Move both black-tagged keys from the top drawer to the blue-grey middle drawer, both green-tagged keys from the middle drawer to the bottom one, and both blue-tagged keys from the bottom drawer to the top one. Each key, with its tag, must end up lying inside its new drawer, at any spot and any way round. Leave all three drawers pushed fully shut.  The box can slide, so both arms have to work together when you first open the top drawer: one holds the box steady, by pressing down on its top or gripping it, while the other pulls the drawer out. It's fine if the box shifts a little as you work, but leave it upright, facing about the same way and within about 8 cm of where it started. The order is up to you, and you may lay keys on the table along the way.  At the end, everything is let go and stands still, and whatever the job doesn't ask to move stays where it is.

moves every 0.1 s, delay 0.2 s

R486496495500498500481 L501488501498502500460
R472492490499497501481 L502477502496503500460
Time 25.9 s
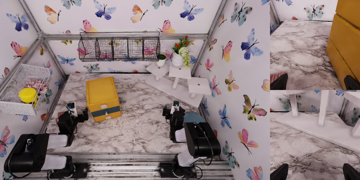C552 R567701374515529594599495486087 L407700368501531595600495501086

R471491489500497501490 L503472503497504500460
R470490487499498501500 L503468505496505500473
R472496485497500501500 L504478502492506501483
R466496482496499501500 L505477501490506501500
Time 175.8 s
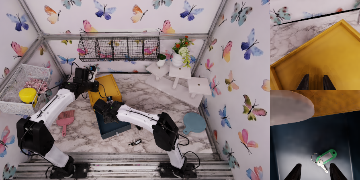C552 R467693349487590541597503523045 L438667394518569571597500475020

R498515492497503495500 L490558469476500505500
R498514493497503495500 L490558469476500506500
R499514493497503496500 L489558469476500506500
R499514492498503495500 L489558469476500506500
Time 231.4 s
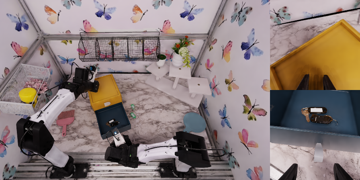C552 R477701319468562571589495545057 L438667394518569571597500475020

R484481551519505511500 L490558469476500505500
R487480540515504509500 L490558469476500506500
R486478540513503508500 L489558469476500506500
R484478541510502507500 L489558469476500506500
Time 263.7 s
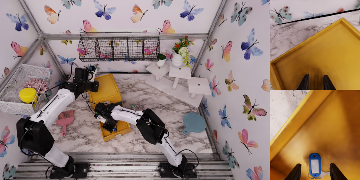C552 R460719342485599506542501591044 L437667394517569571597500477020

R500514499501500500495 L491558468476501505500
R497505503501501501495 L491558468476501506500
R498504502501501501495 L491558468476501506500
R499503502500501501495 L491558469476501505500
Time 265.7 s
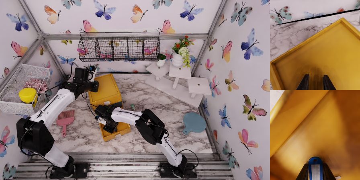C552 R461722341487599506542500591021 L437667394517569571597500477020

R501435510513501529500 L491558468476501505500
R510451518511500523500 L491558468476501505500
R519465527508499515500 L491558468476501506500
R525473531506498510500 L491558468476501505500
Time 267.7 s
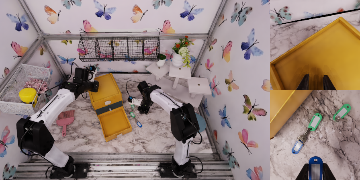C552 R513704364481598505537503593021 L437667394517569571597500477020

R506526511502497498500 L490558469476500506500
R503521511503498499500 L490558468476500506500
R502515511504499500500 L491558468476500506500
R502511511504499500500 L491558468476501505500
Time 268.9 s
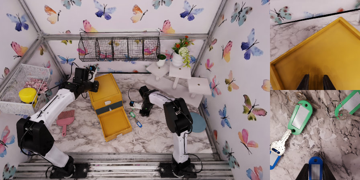C552 R516722368484599502533503594021 L437667394517569571597500476020

R505500505 L490558468476501505500
R505498504 L490558469476501505500
R505498504 L491558468476501505500
R505498504 L491558468476501506500
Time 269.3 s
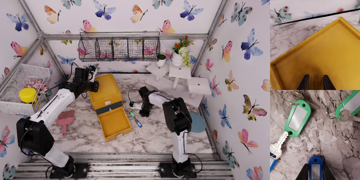C552 R516723368484599503533503594021 L437667394517569571597500476020

R505498503 L491558468476500506500
R505498503 L490558469476500506500
R505498503 L490558469476500506500
R505498503 L491558468476501505500
R505498503 L491558468476501505500
R504498503 L491558468476501506500
R503498502 L491558468476501506500
R501497501 L490558468476501506500
R501497501 L491558468476501506500
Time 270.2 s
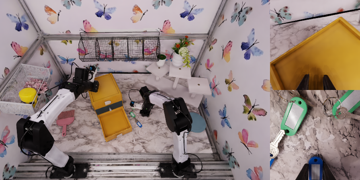C552 R517723369484599503533502594021 L437667394517569571597500476020

R501497501 L491558468476500506500
R500497501 L491558468476500506500
R500497501 L490558468476500505500
R500497501 L490558469476501505500
R500497501 L491558468476501505500
R500497501 L491558468476501506500
R500497501 L490558469476501506500
R500497501 L490558468476500506500
R500497501 L491558468476500506500
R500497501 L491558468476500506500
R500498501 L491558468476501505500
R500497500501500500525 L490558469476501505500
R500496501501500500525 L491558468476501505500
R497482503501503502514 L490558468476501506500
R494468506502507503500 L490558469476500506500
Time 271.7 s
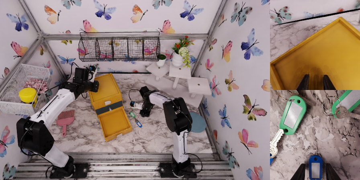C552 R517723369485599503533502594038 L437667394517569571597500476020

R487464513503514505500 L490558469476500506500
R482463518505521507500 L491558468476500506500
R479472519505525508500 L491558468476501505500
R477480517504527508500 L491558468476501505500
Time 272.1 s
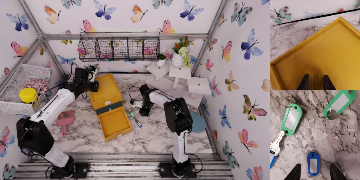C552 R516719372484599506539501592045 L437667394517569571597500476020

R474485520505528508500 L491558468476501505500
R472486524507528509500 L491558468476501506500
R472489526508529508500 L491558468476501506500
R473493527508529508500 L490558468476500506500
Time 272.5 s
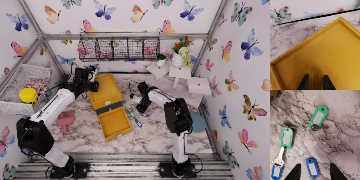C552 R512715375481597513560501580045 L437667394517569571597500476020

R473497528509529507500 L490558468476500506500
R473501528509530507500 L491558468476500506500
R476506526509527506500 L491558468476501505500
R478507524508523505500 L491558468476501505500
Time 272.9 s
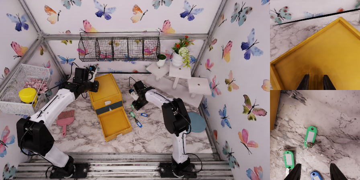C552 R506713381481595524579500562045 L437667394517569571597500476020

R482506522508519505500 L491558468476501505500
R485502519507514504500 L491558468476501506500
R488502516506510503500 L490558468476501506500
R489503513505507503500 L490558469476500506500
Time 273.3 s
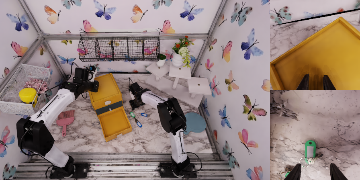C552 R502717385484594531589500545045 L437667394517569571597500476020

R489505511505505503500 L490558468476500506500
R488506510504504502500 L491558468476500506500
R489508508504503502500 L491558468476501505500
R490509506503503501500 L491558468476501505500
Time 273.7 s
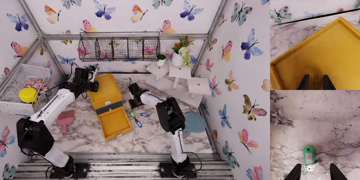C552 R501718387485593534592501539045 L437667394517569571597500476020

R491506505503502501500 L491558468476501505500
R492505504502502501500 L490558468476501506500
R492504503 L490558469476501506500
R492504502 L491558468476500506500
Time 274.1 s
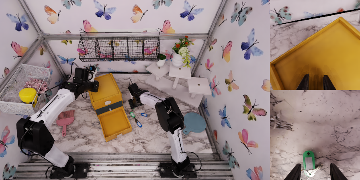C552 R500720388485592536593501537045 L437667394517569571597500476020

R492504502 L491558468476500506500
R492504503 L491558468476500506500
R492504503 L490558469476501505500
R492504503 L490558469476501505500
R492503503 L491558468476501505500
R492503503 L490558468476500506500
R493502503 L490558468476500506500
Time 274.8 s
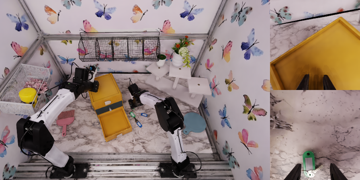C552 R500720388485592536593501537045 L437667394517569571597500476020

R494500503 L491558468476501506500
R495500503 L491558468476501506500
R495500503 L491558468476501505500
R495500503 L491558468476501505500
R495500503 L491558468476501505500
R495500503 L490558469476500506500
R496500503 L491558468476500506500
R496500503 L490558468476500506500
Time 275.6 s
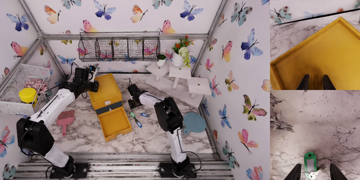C552 R499721388485592536593501537045 L437667394517569571597500476020

R496500502 L491558468476501505500
R496500503 L491558468476501505500
R496500502 L491558468476501505500
R496500502 L491558468476501506500
R496500502 L491558468476501506500
R496500502 L490558468476500506500
R494508499502500501495 L490558468476500506500
R493516495501500501495 L491558468476500506500
R495518495501500500495 L491558468476501505500
R498517496500500499495 L491558468476501505500
R500509499500500500495 L491558468476501505500
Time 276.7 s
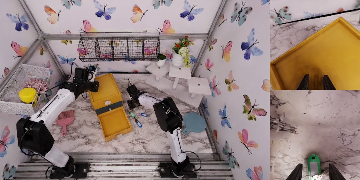C552 R497722388484591538593501537041 L437667394517569571597500476020

R502506498499501500495 L491558468476501506500
R503505497499500499495 L490558468476501506500
R503504496498500499495 L490558469476500506500
R503504496498500499495 L490558469476500506500
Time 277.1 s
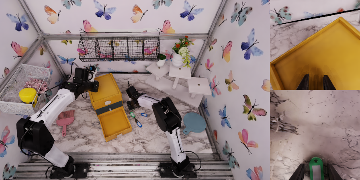C552 R496724388484591539593501537034 L437667394517569571597500476020

R503504496498500499495 L491558468476500506500
R503504497499500499495 L491558468476501505500
R503504496498500499495 L491558468476501505500
R503504496498500499495 L491558468476501505500
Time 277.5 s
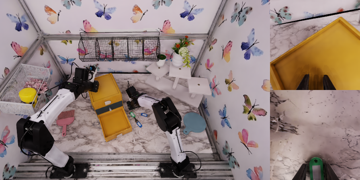C552 R497724388484591539593501537027 L437667394517569571597500476020

R503504497499500499495 L491558468476501506500
R503504497499500499495 L490558469476501506500
R503504496498500499495 L490558468476500506500
R503504496498500499495 L491558468476500506500
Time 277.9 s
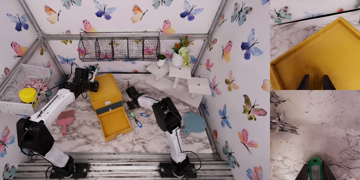C552 R497724388484591539593501537022 L437667394517569571597500476020

R503504497498500499495 L491558468476500506500
R503487496499500499508 L491558468476501505500
R504470495 L490558469476501505500
R506450489 L491558468476501505500
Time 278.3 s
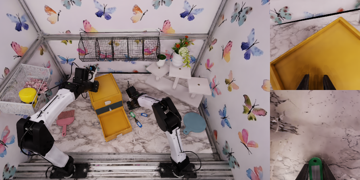C552 R497724388484591539593501537021 L437667394517569571597500476020

R507430485500501500500 L490558468476500506500
R505418477503503502500 L491558468476500506500
R503418468505505503500 L490558468476501506500
R499441459506508503500 L491558468476501505500
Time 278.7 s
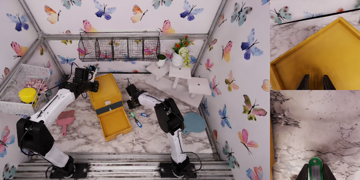C552 R498715385486592537593500536021 L437667394517569571597500476020

R495465453506511502500 L491558468476501505500
R495485453505513501500 L491558468476500506500
R493493457507515502500 L490558469476500506500
R493490463510517504500 L491558468476501506500
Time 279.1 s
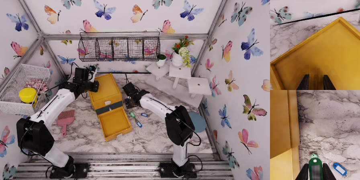C552 R494697373484588544595501532021 L437667394517569571597500476020

R491484467514518505500 L490558468476501505500
R489480469516519506500 L491558468476501505500
R488480470516519506500 L491558468476500506500
R491483470516519506500 L490558468476500506500
